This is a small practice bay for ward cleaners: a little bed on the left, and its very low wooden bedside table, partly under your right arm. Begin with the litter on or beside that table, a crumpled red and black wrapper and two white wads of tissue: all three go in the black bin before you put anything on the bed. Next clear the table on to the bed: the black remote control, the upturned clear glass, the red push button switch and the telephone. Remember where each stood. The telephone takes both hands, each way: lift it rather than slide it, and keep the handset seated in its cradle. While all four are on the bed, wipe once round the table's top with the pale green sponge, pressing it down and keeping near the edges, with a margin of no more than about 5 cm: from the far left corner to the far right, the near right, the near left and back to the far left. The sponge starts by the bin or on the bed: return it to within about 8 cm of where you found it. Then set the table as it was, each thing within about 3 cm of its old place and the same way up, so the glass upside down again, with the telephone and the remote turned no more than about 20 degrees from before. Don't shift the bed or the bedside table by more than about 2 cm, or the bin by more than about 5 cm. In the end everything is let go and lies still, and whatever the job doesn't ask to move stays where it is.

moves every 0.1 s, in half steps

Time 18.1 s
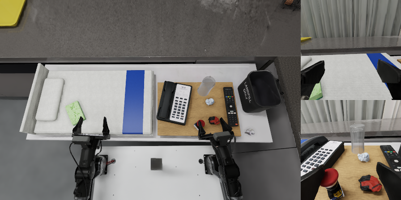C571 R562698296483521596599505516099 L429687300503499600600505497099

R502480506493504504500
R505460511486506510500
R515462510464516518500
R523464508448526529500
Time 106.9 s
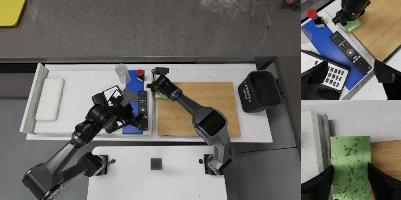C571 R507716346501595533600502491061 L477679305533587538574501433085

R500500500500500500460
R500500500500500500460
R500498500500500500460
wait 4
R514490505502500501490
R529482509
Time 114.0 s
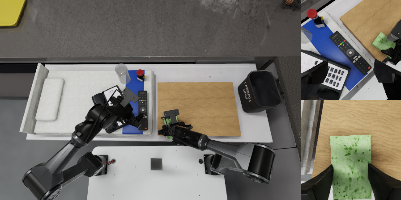C571 R517717292492595531598501521061 L477679305533587538574501433085

R431540484492490492490
R472544481491494490490
R511546516491500484490
R529546552492502479490
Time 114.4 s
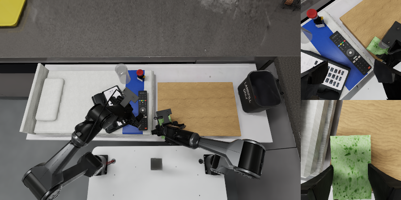C571 R511717294492595530597501523061 L477679305533587538574501433085

R526546586491504482490
R525548607491506484490
R525548613490512486490
R523550614491516488490
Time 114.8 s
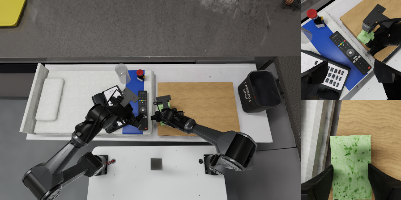C571 R511717312493595531598501518061 L477679305533587538574501433085

R524550616491522488490
R521550615491526488490
R523552614489528489490
R523552614489528491490
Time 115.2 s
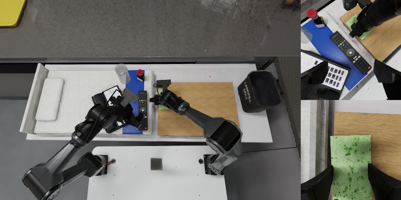C571 R510717330497595532600501506061 L477679305533587538574501433085

R522552604489528491490
R523552591489526491490
R522554550487520491490
R523556515485516492490
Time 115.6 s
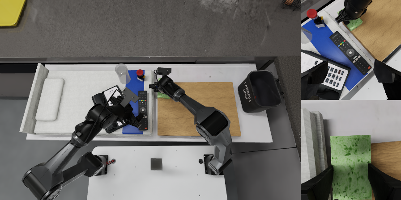C571 R511717347501595532600501493061 L477679305533587538574501433085

R522556496485510492490
R521556492487508491490
R521556492487506491490
R521556492487506491490
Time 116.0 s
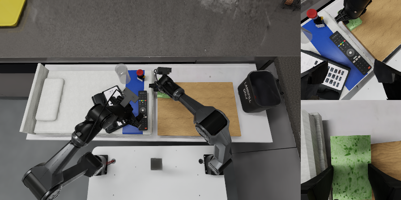C571 R511717347502595532600501491061 L477679305533587538574501433085

R521556492487506491490
R521556492487506491490
R521556492487506491490
R521556492487506491490
R515530496493504496490
R509504502500504500490
R505494505502502501490
R502484508505502505490
R498472509505502505490
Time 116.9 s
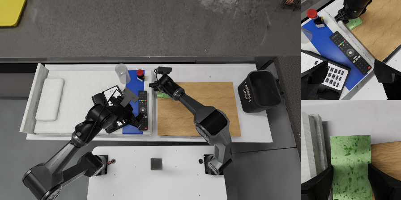C571 R511717348501595532599502490061 L477679305533587538574501433085

R496462509508500506490
R493466506508500506490
R495472505505500505490
R497480503503500503524
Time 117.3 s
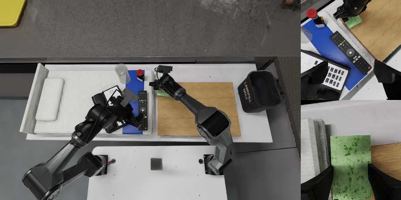C571 R511714348500594534599504490063 L477679305533587538574501433085

R497484503502500501524
R497486503502500501519
R498486501
R498490501
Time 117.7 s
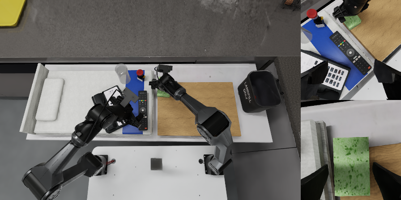C571 R510713349500594535599504490083 L477679305533587538574501433085

R498492501
R498496501
hold
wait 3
R498456499505500503500
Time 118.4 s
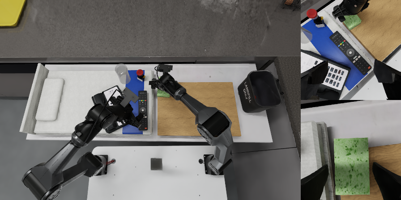C571 R510712349499593535599505490083 L477679305533587538574501433085

R495410497508500506500
R524398475503490503500
R552410448495480497500
R575434427492468494500
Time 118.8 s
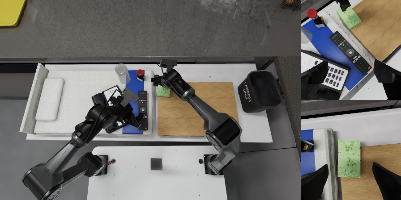C571 R515694345495592538600507495083 L477679305533587538574501433085

R595454422492464492500
R601460422498460492500 L518500522498494499500
R602460424503460495500 L537500544498486499500
R594462427514460498500 L559514571494474502500
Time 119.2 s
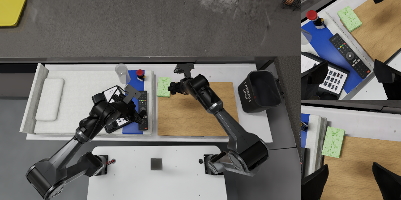C571 R532683331490592539599504516083 L481680309532587537577499436085

R589466430521462500500 L570526589490466503500
R565480449523470502500 L576532597493460504500
R545490467521476502500 L577532599495458504500
R516504491511486503500 L576528597498456501500
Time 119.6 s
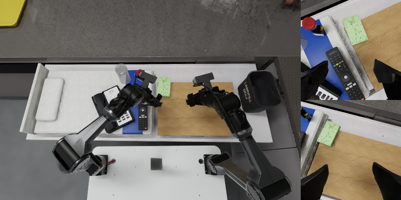C571 R545675320484586548595501530083 L493686324522590537588498452085

R498516507503492503500 L572524594502454499500
R486520516 L566518590506456498500
R484524519 L563512586508458498500
R485522521 L546500568509466495500
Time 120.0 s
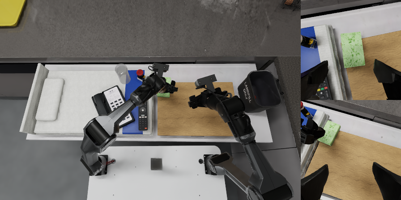C571 R547674319482585550594501533083 L509696342512591540597497478085

R485522521 L531488552511472495500
R486522518 L510474528510482497500
R491518511 L497460511510490499500
R495510505 L488454501511496501500
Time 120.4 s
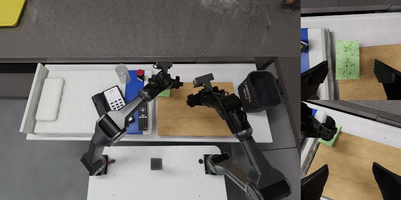C571 R545677321481585549594502533083 L513700347509590542599496487085

L485452498511500501500
L485452500508500500500
L485454500508500500500
L485458500508500500500
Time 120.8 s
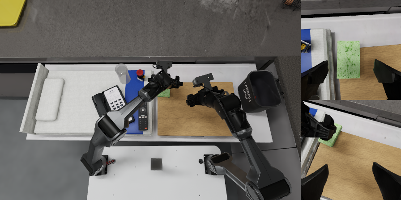C571 R545677321481585549594502533083 L512698347509590543599497487085

L489466499508500500500
L496480499
L498498499
L499506498
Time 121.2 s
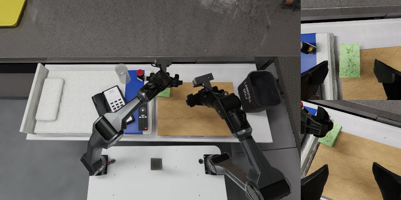C571 R545677321481585549594502533083 L512694347509588546599497487085

L500506500
L500506500
L500504500
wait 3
L502530501496500501500
L503558503495500504500
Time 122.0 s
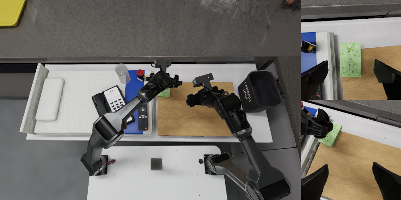C571 R545677321481585549594502533083 L511695347508589546599497487085

L504592507493500506500
L506614513491500507500
L506602515495500504500
L504580515
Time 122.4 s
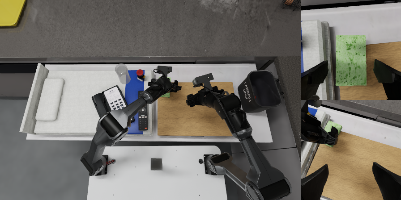C571 R545677321481585549594502533083 L512712347505591541599501487085

L504550513
L501532512
L499516511
L496508509
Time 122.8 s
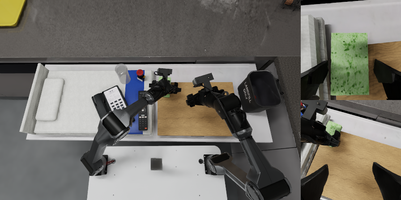C571 R545677321481585549594502533083 L512717347505591541599500486085

L496504507
L496504507
L496504507
L496504507
L497504505498498501460
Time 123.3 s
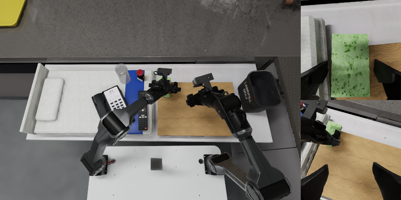C571 R545677321481585549594502533083 L512718348505591541599500487078

L499502502498500501460
L501500502500500500460
L500498500500500500460
L500498500500500500460
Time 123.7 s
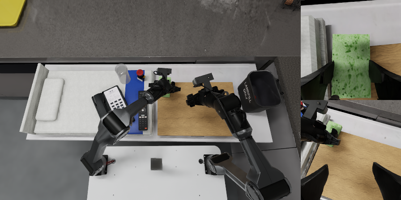C571 R545677321481585549594502533083 L512718348505591541599500487060

L500498500500500500460
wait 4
L497450503504502499490
L495400505507502496490
L460378497509506504490
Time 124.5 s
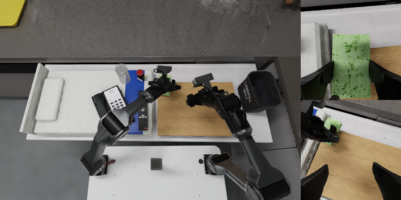C571 R545677321481585549594502533083 L512714349505590542599501487060

L425374485511510509490
L395386479512510513490
L380400479511508516490
L367414483510504514490
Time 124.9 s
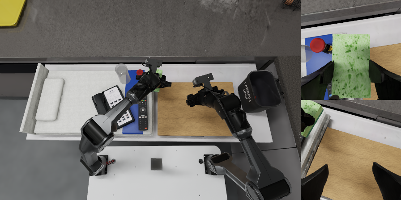C571 R545677321481585549594502533083 L496691347504588548598506482060

L360424482508500512490
L352440481504494507490
L349452477501488504490
L347472472496484501490
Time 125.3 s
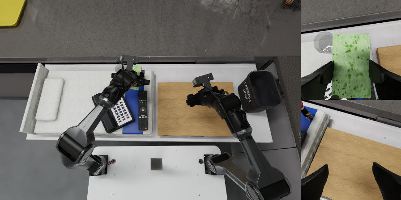C571 R545677321481585549594502533084 L470678344498586552599510487060

L348488467493480498490
L350510460488476495490
L352524458488474493490
L357536454487472491490
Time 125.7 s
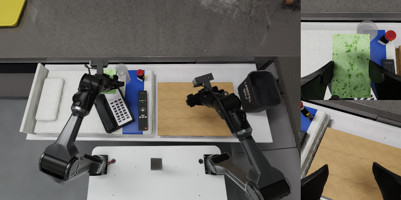C571 R545677321481585549594502533084 L443676336493588548600507502060

L360544451487470491490
L366552450491468490490
L368558449495466489490
L376568447497466490490
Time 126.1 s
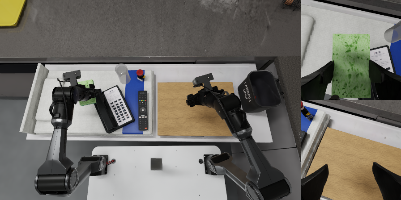C571 R545677321481585549594502533084 L418681325486590542597504523060

L379578446498466492490
L390596447498468492490
L396610448496470493490
L424622465498476492490
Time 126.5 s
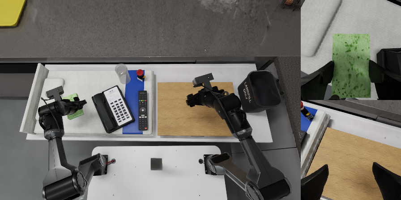C571 R545677321481585549594502533084 L400692314481591538592503539061

L445626482498482494490
L469610502500490494490
L483594513500494494490
L494574516500496492490
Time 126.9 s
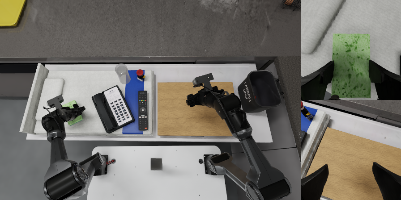C571 R545677321481585549594502533084 L393707310478590536589504545061

L498562517500498492490
L502546514498498492490
L503536512498496492490
L505530509498496492490
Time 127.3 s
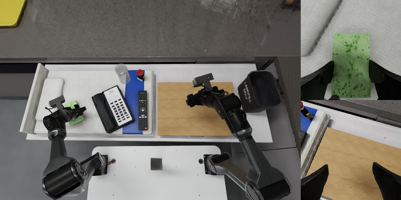C571 R545677321481585549594502533084 L392711311478590537589503545061

L504530507498496492490
L504530507498496492490
L504528507498496492490
L504522507498498494490
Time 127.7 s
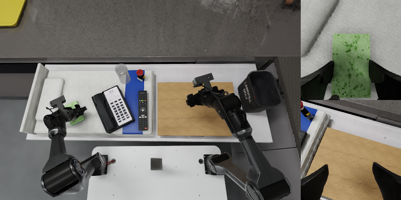C571 R545677321481585549594502533084 L392713312479591536589502546061

L503512503
L502506501499498498526
L502504499499498498526
L502502499499498498521
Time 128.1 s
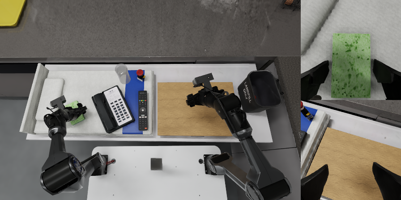C571 R545677321481585549594502533084 L392715312480591536588501547084

hold
hold
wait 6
R466498505494490500500 L500454500503502503500
R430498509489480499500 L499408502508502506500
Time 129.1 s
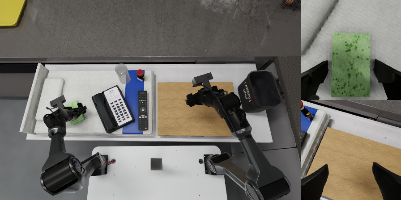C571 R543677322480586547594503535084 L392712312480591536588501547085

R384508509481470499500 L513388494505522509500
R357518506474464497500 L524392483497540513500
R344526506477464500469 L537430477490562517500
R341530504485466504469 L545462482490572517500
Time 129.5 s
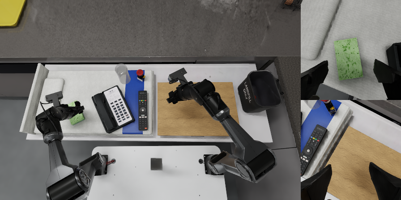C571 R524680324475591533586505551071 L395698311482590540595506531085

R341528504496468509460 L550486486490578515500
R340522507504470515464 L551494490492580515500
R337516512512470520460 L555498489494582514507
R335512512517472522474 L555502489494582514507
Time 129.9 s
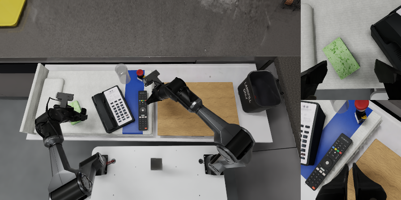C571 R495690327465590526574510567004 L403696309493590542597516482090

R337506510519472524492 L556506487495582512506
R339498509521474525500 L559506488494582510500
R369486507521478523500 L561506487496582507500
R395476504518482522500 L563506487498582507500
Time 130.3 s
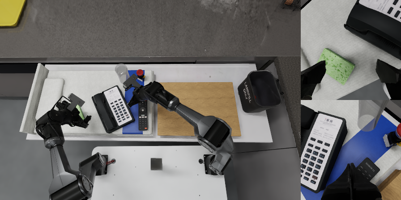C571 R471698329455585526563510577000 L410696307504591541578522441094

R438464500515490519500 L561512487497582503500
R466452497512494515500 L560518486494580500500
R484446496510498514500 L548530487489562491500
R490444494508498512500 L538542487485544481500
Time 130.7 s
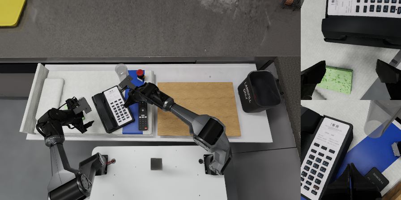C571 R467699329452584527561510579000 L416699306517592535548523415094

R490446494508498512500 L528534488485524481500
R490446494508498512500 L524522489489512484500
R493450496507498511500 L520510490492506488500
R495460497507500509500 L520506490494504487500
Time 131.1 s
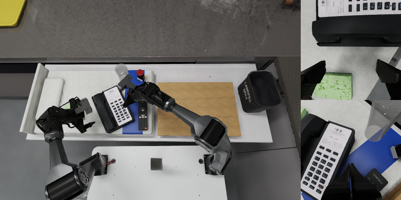C571 R466696329449582528560510579000 L417701306521593531542520412094

R498478499 L518506491492502488500
R500494500 L518506491492502488500
L516506491495502491500
R502504499 L511502495496500495500
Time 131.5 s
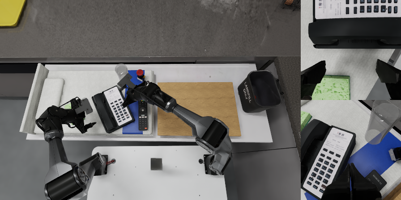C571 R465692329447580529559510580000 L418702306524593529543517411094

R502504499 L507502496
R502504499 L503500497
R502504499
R500504500
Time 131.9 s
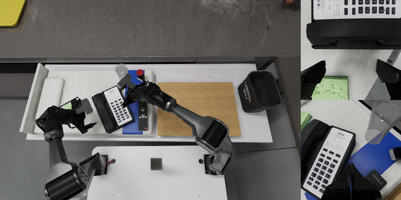C571 R465692329447580529560510580000 L419702305525593528543515411094

R500504500
hold
hold
R501536498493498491500 L500518500499502498500
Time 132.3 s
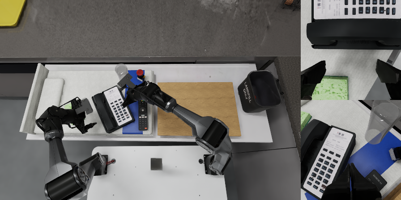C571 R465692329447580529560511579000 L419702305525593528543515411094

R500570494489498484500 L502536501
R496594493490498486500 L505548505
R493604489493500489500 L507548511
R492584492496500495500 L506538513
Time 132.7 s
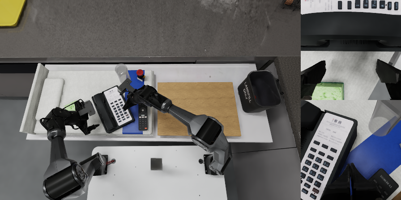C571 R465704328452584526560510579000 L420709304528593526543512411094

R488562495 L508530512
R491534498 L505516509
R496516499 L502508508
R500508500 L500502506
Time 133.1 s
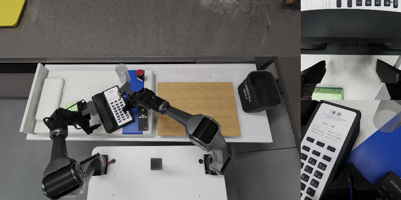C571 R463710327451584526560511579000 L422712305527592527543513411094

R502508499 L497502505
R502508499 L499502504
R502508499 L499502504
R495506497 L506502507
R488504493 L513500509
